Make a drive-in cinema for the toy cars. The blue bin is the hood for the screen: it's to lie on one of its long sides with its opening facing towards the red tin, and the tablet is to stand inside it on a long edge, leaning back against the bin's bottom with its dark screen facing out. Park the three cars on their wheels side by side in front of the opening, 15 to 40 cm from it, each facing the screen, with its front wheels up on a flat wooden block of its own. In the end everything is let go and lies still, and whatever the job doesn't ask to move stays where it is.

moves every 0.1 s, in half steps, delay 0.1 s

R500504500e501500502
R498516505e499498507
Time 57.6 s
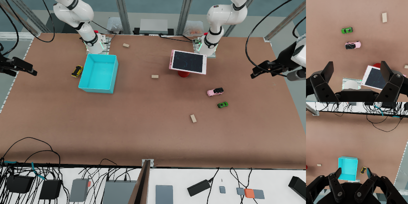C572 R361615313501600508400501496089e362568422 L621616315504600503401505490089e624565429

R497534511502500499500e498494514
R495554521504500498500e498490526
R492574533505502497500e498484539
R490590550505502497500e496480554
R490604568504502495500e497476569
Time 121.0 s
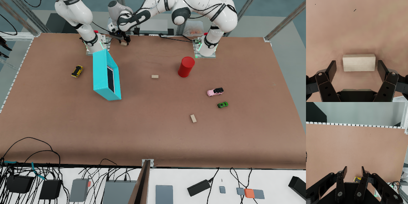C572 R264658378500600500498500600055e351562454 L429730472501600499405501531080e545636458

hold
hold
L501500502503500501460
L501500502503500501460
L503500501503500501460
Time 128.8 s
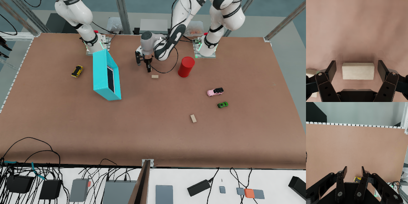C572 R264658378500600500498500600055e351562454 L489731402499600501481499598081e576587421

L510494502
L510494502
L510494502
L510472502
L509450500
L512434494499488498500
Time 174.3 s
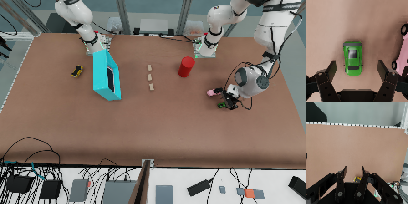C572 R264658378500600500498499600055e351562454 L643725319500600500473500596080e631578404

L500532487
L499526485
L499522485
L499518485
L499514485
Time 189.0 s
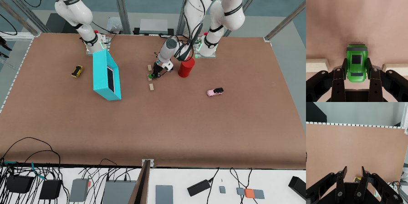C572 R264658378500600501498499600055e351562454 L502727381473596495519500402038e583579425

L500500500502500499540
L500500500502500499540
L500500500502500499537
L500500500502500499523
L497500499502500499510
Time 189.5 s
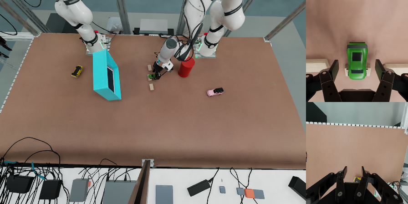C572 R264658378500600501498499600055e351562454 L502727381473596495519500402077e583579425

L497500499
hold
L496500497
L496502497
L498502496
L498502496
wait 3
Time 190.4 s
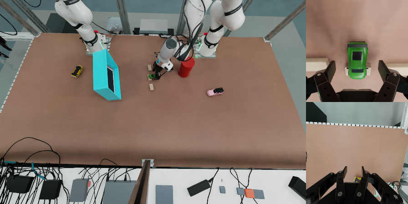C572 R264658378500600501498499600055e351562454 L502726381473596496519501402082e583579425

L500504500
L500504500
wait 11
L497478499
L497452499
L508422489496510500500
L522394482495518498500
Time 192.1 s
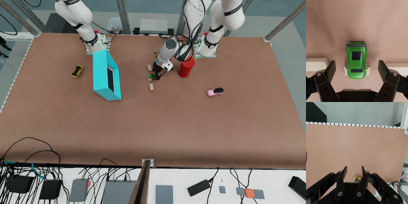C572 R264658378500600501498499600055e351562454 L502726380474596496518501402082e584579425

L546398467490532494500
L567416455486542494500
L583440451485550492500
L593462450484552490500
L595472453483554489500
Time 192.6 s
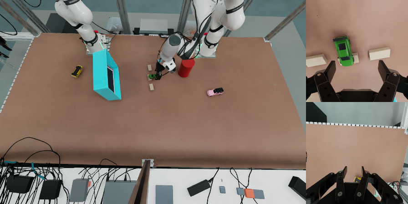C572 R264658378500600501498499600055e351562454 L507713372475597495497494400082e592573428

L592472455484554490500
L589470459484556490500
L590466461486556489500
L589466463486556489500
L590466465486556489500
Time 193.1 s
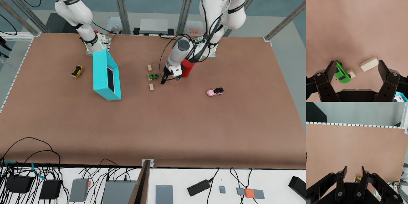C572 R264658378500600500498499600055e351562454 L521711361478597494464487408082e598571427

L591466467486556489500
L594468469486556489500
L595470471487556489500
L596472473487556489500
L597472475487556489500
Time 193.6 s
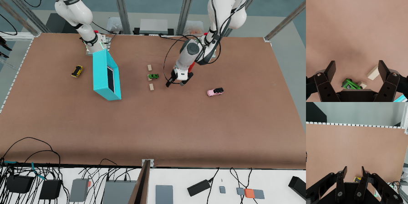C572 R264658378500600500498499600055e351562454 L535708352482598494434483427082e603569426

L596474477488556490500
L598474481490556489500
L597476484490556489500
L598476485489558488500
L597476488490558489500
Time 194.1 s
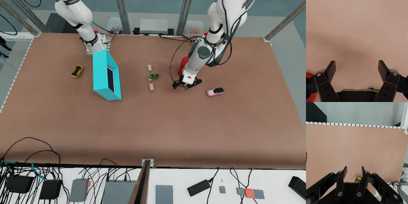C572 R264658378500600500498499600055e351562454 L551707345485599494412484455082e608568426

L598478490490558489500
L599478492492556488500
L598478494492556488500
L597478497492556488500
L597478500493558490500
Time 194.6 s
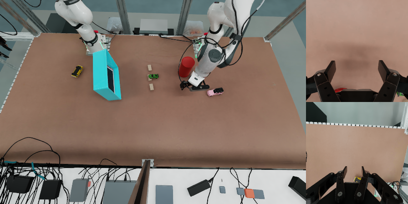C572 R264658378500600500498500600055e351562454 L567706340488599494401488488082e612567427

L598480503495558489500
L598480506495558489500
L596480507495556489500
L595482510495556491500
L594482512495556491500
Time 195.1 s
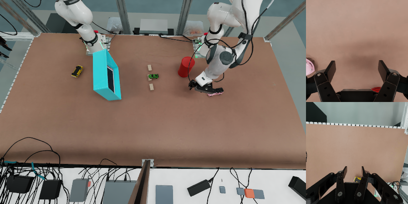C572 R264658378500600500498500600055e351562454 L583706337492600495403493524082e616566428

L596484516495558491500
L595486519497558490500
L594488521497558490500
L592488522498558492500
L591488523498558492500
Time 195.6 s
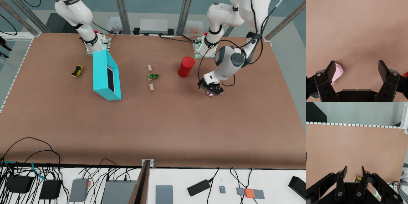C572 R264658378500600500498500600055e351562454 L599707337495600497417498556082e619565428

L590488526499558494500
L589488529499556494500
L588490531499558494500
L587490534501558493500
L585490535501558493500
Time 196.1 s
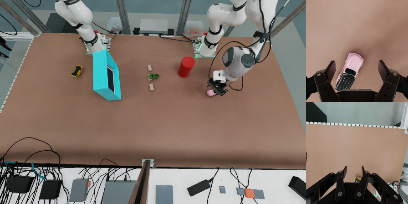C572 R264658378500600500498500600055e351562454 L615709339497600499442499581082e622565428

L579490536500554496500
L569488534500548496500
L558488533500542496500
L538486526498528496500
L523494522499520498500
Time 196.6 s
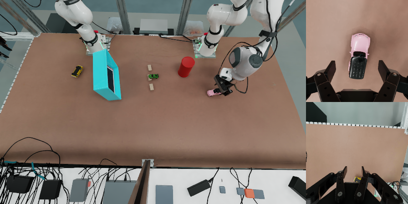C572 R264658378500600500498500600055e351562454 L628710342500600501468499595082e625565429

L512500519497514499500
L511504517497510499500
L512508514497508499500
L512512510495508498500
L513516507495508498500
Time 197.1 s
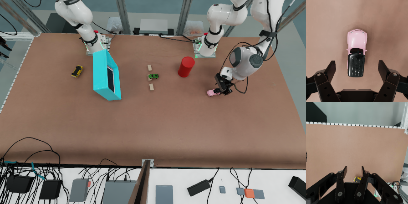C572 R264658378500600500498500600055e351562454 L630712344500600502474498597082e625565429

L514520506495506498500
L513518504497506499500
L513514503
L512508501
L508504498
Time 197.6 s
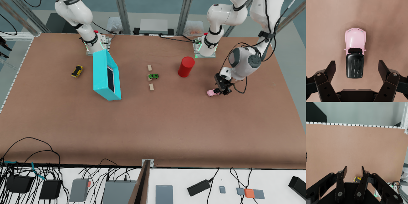C572 R264658378500600500498500600055e351562454 L630714345500600502476498597082e625565428

L508502498
L506502499
L504502503
hold
L496502502
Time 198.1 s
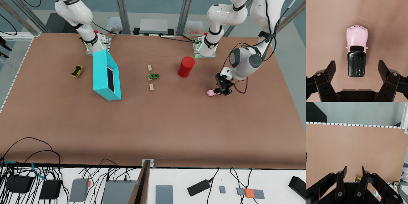C572 R264658378500600500498500600055e351562454 L632714344500600501477499597082e625565427

L496500500
L496500500
hold
hold
hold
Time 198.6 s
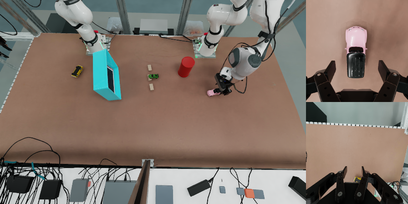C572 R264658378500600500498500600055e351562454 L631714345500600501478499597082e625566427

hold
L500514500
L500532500
L500544500
L500548500
L499546498
L498536496
L498528496
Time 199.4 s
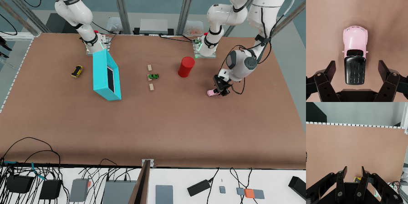C572 R264658378500600500498500600055e351562454 L632721345501600500477500597082e625567422

L497522495
L498518492
L498520492
L498520492
L498516492
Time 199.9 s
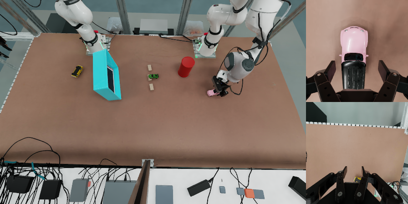C572 R264658378500600500498500600055e351562454 L632725346501600501477500597082e624569419

L498510492
L498506492
L499502489
L499502489
L499502489
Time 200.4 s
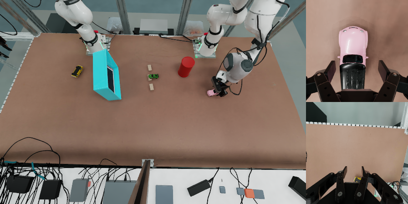C572 R264658378500600500498500600055e351562454 L632726346501600501477500597082e624570417

L500502491
L499502494
L498502496
hold
hold
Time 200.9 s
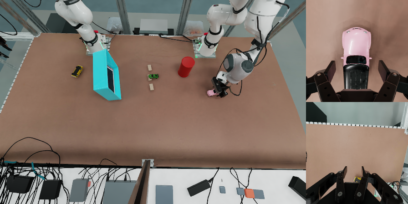C572 R264658378500600500498500600055e351562454 L632727344500600500477500597082e624570416

hold
hold
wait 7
L500498500497498499460
L500498500497498499460
L500498500497498499460
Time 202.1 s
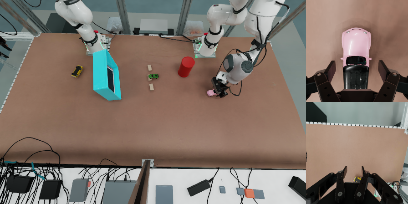C572 R264658378500600500498500600055e351562454 L632727345500600501477499597074e623570416

L500498500497498499460
L500498500497498499460
L501498502498498501460
L500498500498498501460
L501498502497498499460
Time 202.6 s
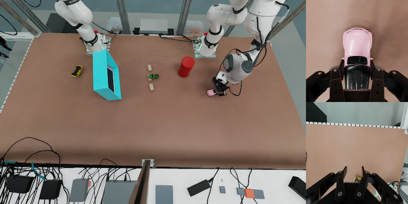C572 R264658378500600500498500600055e351562454 L631727344500600501477499597047e623570416

hold
hold
hold
hold
L499474503
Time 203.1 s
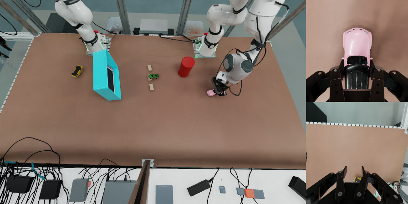C572 R264658378500600500498500600055e351562454 L631727344500600500476500597047e623570417

L499450503
L478414500
L458384501
L424370501501504502490
L402370498
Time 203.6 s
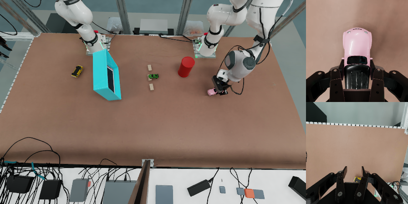C572 R264658378500600500498500600055e351562454 L628718343500600499475501597047e624567424

L386382500498504501490
L377394502497504499490
L388420506
L402440506499504498490
L414452504
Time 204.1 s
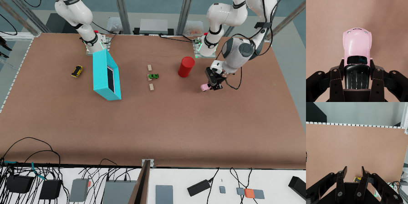C572 R264658378500600500498500600055e351562454 L605698344497600495476504597047e624562440

L444466500
L440474502
L432478503501502497490
L419480508
L431482506
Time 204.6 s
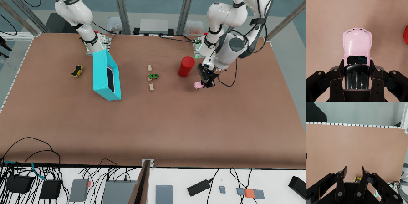C572 R264658378500600500498500600055e351562454 L591694346497600494477505597047e623562443

L429488510500504500490
L425492512
L415498514
L426498509
L422504511499502503490
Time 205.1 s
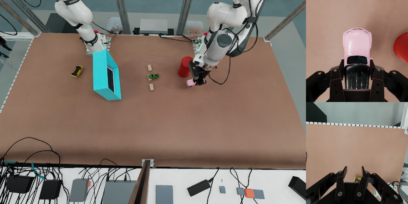C572 R264658378500600500498500600055e351562454 L577694350496600494478505597047e621562444

L418510511
L409518515500500504490
L423520513
L421526518
L419528521503500505490
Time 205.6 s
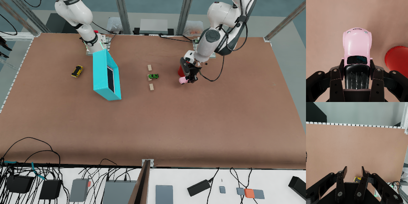C572 R264658378500600500498500600055e351562454 L564694355495600492479507597047e619562444

L408530527
L421526521
L419526526505502504490
L418526529
L409526533503500505490
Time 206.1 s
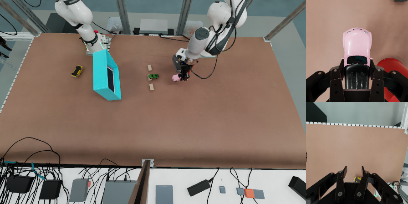C572 R264658378500600500498500600055e351562454 L552697361493599491479507598047e616563443

L422524527
L419526530
L419526535505502504490
L413528540505502504490
L424524532505502504490
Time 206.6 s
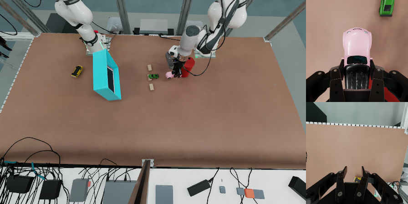C572 R264658378500600500498500600055e351562454 L540700370490599491479507598047e612563441

L423524538505500504490
L420526541505500504490
L415526548505500504490
L425524538
L424524541504502503490
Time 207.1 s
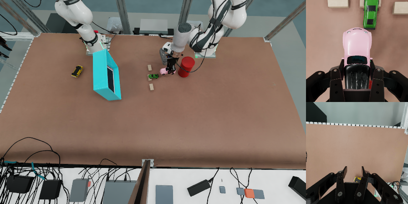C572 R264658378500600500498500600055e351562454 L529703380487599492479505598047e609564441

L424526544504502503490
L418528551505504504490
L429526541
L429528546
L429528550504502503490
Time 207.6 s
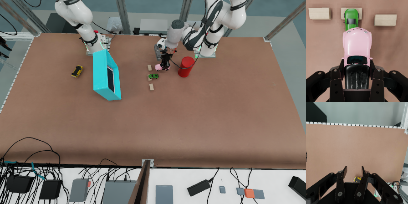C572 R264658378500600500498500600055e351562454 L519706390484599493480503598047e605565440

L425530559
L434526547
L437540548504504503490
L441548542
L443554538
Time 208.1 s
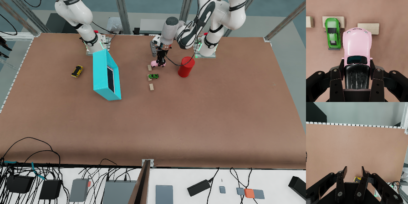C572 R264658378500600500498500600055e351562454 L511709401483598494480502598047e601567438

L449554535505502502490
L456554520
L466550504
L474546493
L477540490
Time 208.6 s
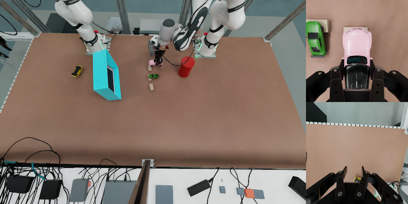C572 R264658378500600500498500600055e351562454 L507716408481598496480500598047e595569435

L477536490
L476534492
L477534494
L477534494
L477530494
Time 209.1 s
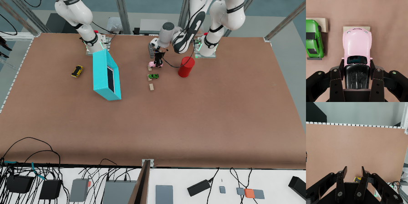C572 R264658378500600500498500600055e351562454 L507721407481598496480500598047e592571433

L478524493
L478520493
L478516493
L478514493
L479514495
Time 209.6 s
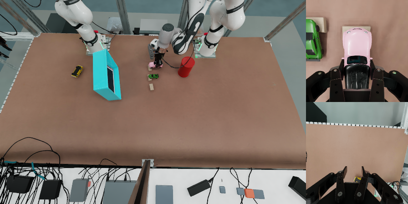C572 R264658378500600500498500600055e351562454 L506722407481598496480500598047e590573432

L482514496
L487514497
L495510498
hold
hold
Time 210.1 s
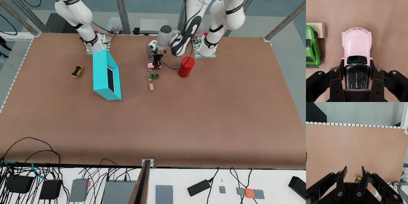C572 R264658378500600500498500600055e351562454 L503725406481598497481500598047e588574430

L504492500
L504492500
L505492502
L505492502
L505494502
L505494502
L505494502
L505494502
L505494502
L505494502
L507496501
L507498501
